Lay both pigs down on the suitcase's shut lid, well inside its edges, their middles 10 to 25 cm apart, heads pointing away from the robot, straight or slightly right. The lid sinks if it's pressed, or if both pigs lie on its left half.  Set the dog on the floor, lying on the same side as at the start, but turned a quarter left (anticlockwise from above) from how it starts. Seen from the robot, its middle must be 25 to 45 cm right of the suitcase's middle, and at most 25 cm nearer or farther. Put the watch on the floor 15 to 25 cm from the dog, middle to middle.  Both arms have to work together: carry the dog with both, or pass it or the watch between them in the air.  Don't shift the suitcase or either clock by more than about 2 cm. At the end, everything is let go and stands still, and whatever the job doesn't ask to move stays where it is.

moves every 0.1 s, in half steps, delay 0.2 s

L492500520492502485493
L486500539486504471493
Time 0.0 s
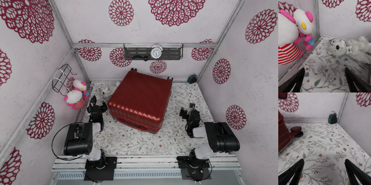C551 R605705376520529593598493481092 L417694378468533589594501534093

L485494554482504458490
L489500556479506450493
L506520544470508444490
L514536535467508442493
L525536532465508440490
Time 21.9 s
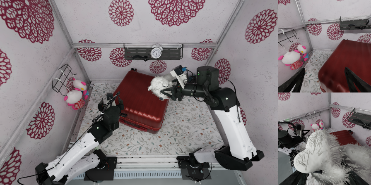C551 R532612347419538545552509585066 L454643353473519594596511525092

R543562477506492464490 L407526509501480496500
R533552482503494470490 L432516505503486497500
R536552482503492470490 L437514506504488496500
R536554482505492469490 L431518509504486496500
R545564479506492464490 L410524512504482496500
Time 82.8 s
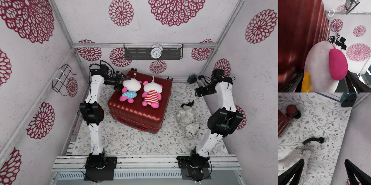C551 R623677390500591541596489526092 L484649389596527500527404507084

L476494497500492500500
L452490493500484500500
L433484490501478501500
L418472491504472501500
L415468489507470501500
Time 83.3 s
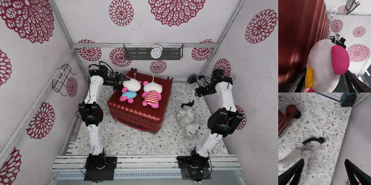C551 R623677390500591541596489526092 L478648387596527505526404511084

L416472484504470501500
L442484492503478503500
L446482482502480504505
L445484471500480503505
L439482460497478503500
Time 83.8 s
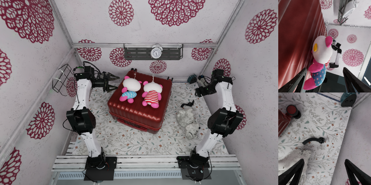C551 R623677390500591541596489526092 L466641383594526520524404511086

L447482466499480504500
L457484470499484504500
L465494473494486503500
L464502474493486502500
L467502477493488502500
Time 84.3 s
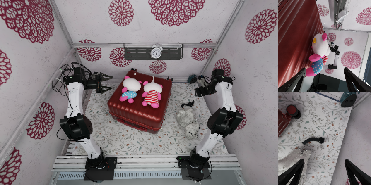C551 R623677390500591541596489526092 L457636377592526530523403512089

L472500480494490503500
L478502482497492503500
L480500484499492504500
L481498482502492504500
L482500484499494504500
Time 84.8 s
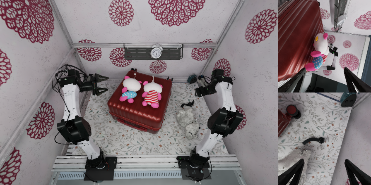C551 R623677390500591541596489526092 L452634374590526535521404517089

L481504485499494504500
L484506491499494504500
L489506495
L493506496
L494508497
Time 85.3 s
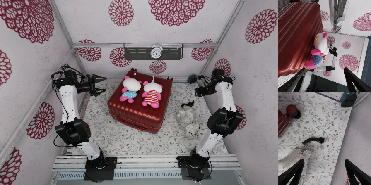C551 R623677390500591541596489526092 L450633371589526537521404517089

L493510499
L492512500
L493510502
L493506502
L496504502
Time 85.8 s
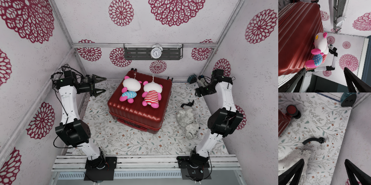C551 R623677390500591541596489526092 L449633371589527538521404517089

hold
hold
hold
hold
hold
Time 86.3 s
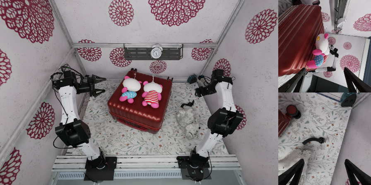C551 R623677390500591541596489526092 L449634371588528539523404517089

hold
hold
hold
hold
hold
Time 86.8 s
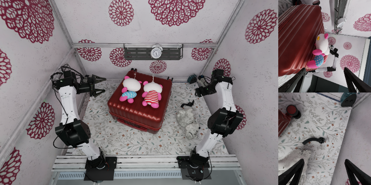C551 R623677390500591541596489526092 L449634371588528539523404517089

hold
hold
hold
hold
hold
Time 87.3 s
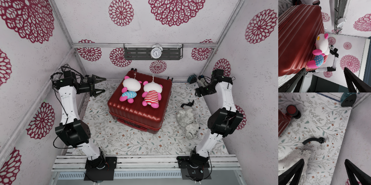C551 R623677390500591541596489526092 L449634371588528539523404517089

done
